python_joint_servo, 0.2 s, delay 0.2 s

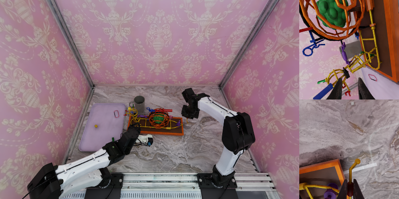R joints 20 105 80 -55 6 37, 361 -195 100, 19 -4 -98, -33 -95 -2, 10. L joints -50 55 24 2 -32 85, 256 133 164, 88 -23 -42, -35 30 -89, 26. Camera -120 58 882, 63 0 -78, 0 -100 0
right.servo_j([0.357, 1.831, 1.396, -0.953, 0.101, 0.647])
right.gripper.move(0.010)
left.servo_j([-0.871, 0.961, 0.414, 0.029, -0.553, 1.480])
left.gripper.move(0.026)

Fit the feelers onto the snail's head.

right.servo_j([0.392, 1.560, 1.437, -1.210, -0.180, 0.018])
right.gripper.move(0.000)
left.servo_j([-0.859, 1.228, 0.561, 0.203, 0.135, 1.579])
left.gripper.move(0.025)
